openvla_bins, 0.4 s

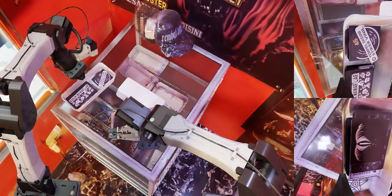R -7 113 842, -11 20 97, -8 -98 19, 2. L -234 -76 942, 26 43 87, 72 51 -47, 1. Camera 938, 0 -41 -91

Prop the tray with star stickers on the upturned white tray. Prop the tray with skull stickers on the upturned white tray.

133 116 130 132 114 72 0 152 146 115 139 129 115 0
